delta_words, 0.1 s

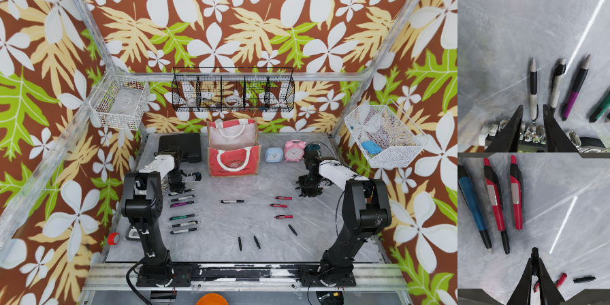R 355 857 431, 1 100 0, 23 -1 -97, 9. L -239 867 463, -1 100 -1, 24 -1 -97, 27. Camera 901, 0 78 62, 100 0 0

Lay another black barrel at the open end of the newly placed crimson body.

R up 4 away 2 cw 1 tipleft 1 close 7 L tipaway 0 open 1
